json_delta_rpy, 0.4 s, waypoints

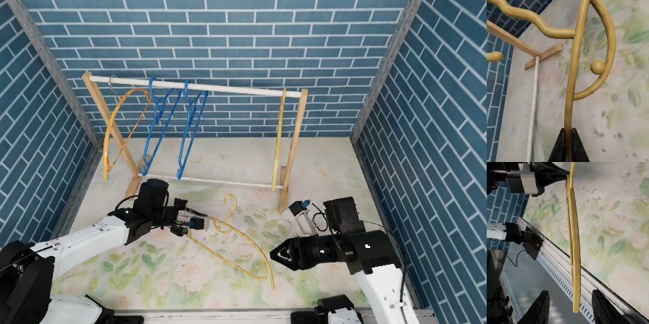R 122 -162 237, 18 75 -63, 42 -64 -65, 41. L 279 47 139, 28 -79 -54, -79 13 -59, 7. Camera -135 -65 881, 65 -1 -76, -1 -100 1

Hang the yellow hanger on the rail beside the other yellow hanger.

{"right": {"position": {"x": 0.0, "y": 0.2, "z": -0.1}, "rotation": {"roll": 0.0, "pitch": 0.1, "yaw": 0.1}, "grip": 0.46}, "left": {"position": {"x": 4.4, "y": -2.5, "z": 10.5}, "rotation": {"roll": -1.6, "pitch": -1.0, "yaw": 0.0}, "grip": 0.00}}
